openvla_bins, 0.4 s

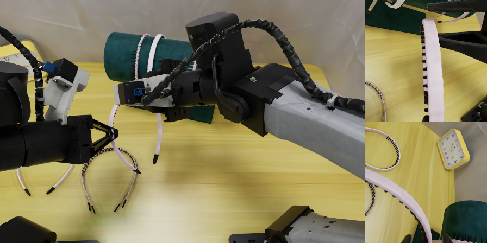R -82 -50 481, -85 2 53, -9 -99 -10, 26. L -122 21 439, 60 -6 80, 80 -4 -60, 6. Camera 592, 2 -54 -84

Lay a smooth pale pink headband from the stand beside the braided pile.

128 128 128 128 128 128 72 128 128 128 128 128 128 0
